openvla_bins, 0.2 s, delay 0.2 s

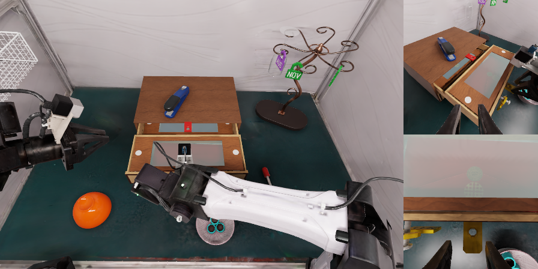R -44 143 588, -5 7 100, 100 0 5, 39. L -241 6 516, 75 -20 64, 60 60 -52, 20. Camera 688, 3 -61 -79

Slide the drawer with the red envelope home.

128 128 128 128 128 128 111 128 127 127 129 128 128 56
